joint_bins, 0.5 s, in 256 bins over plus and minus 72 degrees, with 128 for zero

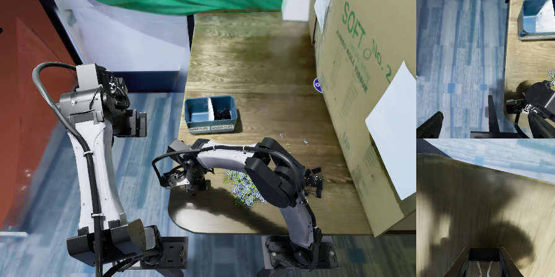R joints 55 119 83 -48 -5 -44, 218 114 24, -1 15 -99, 99 16 1, 31. L joints 13 76 99 -85 5 11, 267 280 321, 48 3 -88, 3 -100 -2, 92. Camera -149 42 866, 57 2 -82, 0 -100 -2

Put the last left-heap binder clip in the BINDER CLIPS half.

113 128 158 121 130 113 44 128 128 128 128 128 128 255
